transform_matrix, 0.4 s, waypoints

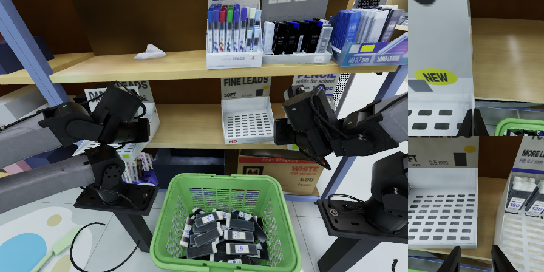R 226 -145 88, 91 14 -40, 16 -99 2, 38. L 185 289 86, 81 9 -58, 10 -99 -1, 3. Camera -244 -1 405, 78 17 -61, 15 -99 -8
right matrix: 0.388 0.158 0.908 0.226 0.081 -0.987 0.137 -0.145 0.918 0.021 -0.396 0.088; gripper: 0.038
left matrix: 0.575 0.100 0.812 0.185 0.050 -0.995 0.087 0.289 0.817 -0.010 -0.577 0.086; gripper: 0.003

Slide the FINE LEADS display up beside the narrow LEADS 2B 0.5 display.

right matrix: 0.389 0.158 0.908 0.226 0.082 -0.987 0.137 -0.144 0.918 0.022 -0.397 0.088
left matrix: 0.658 -0.068 0.749 0.175 -0.050 -0.998 -0.047 0.291 0.751 -0.007 -0.660 0.094; gripper: 0.001
